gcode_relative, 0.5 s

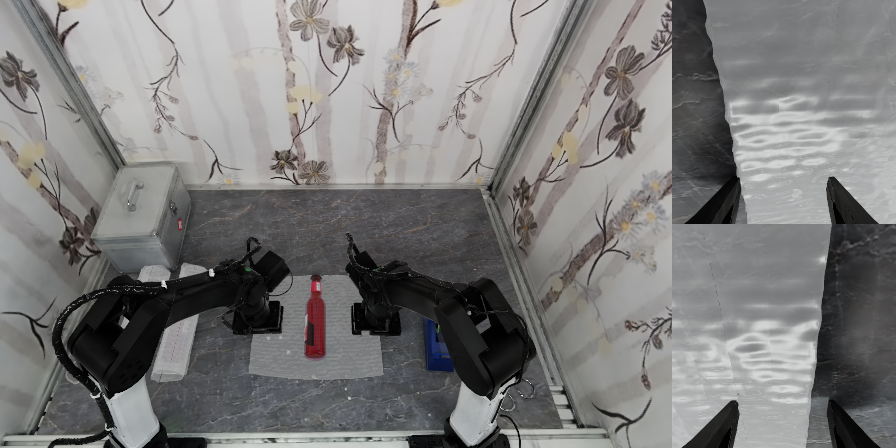R 257 -148 15, 0 3 -100, 1 -100 -3, 63. L 263 114 15, 1 -5 -100, 1 -100 5, 62. Camera -120 -48 891, 63 -1 -78, -1 -100 1

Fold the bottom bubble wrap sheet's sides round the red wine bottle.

T1 G91 G1 X-0.4 Y2.0 Z1.1 A0.3 B-0.1 C-0.1 S46.9
T2 G91 G1 X-1.0 Y-1.7 Z0.7 A0.0 B0.2 C-0.3 S47.0
